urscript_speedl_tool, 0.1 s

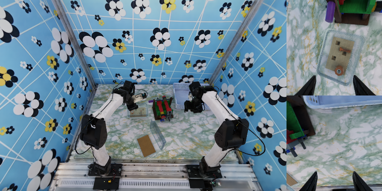R 324 729 456, -1 100 8, 99 2 -10, 60. L -62 728 519, 31 89 34, 31 24 -92, 59. Camera 896, 0 77 64, 100 0 0

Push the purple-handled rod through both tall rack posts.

speedl(in_tool([0.000, 0.000, 0.000, 0.00, 0.00, 0.00]), a=5) # right
rq_move(93) # right
speedl(in_tool([-0.073, -0.002, -0.035, 0.09, -0.04, -0.17]), a=5) # left
rq_move(94) # left
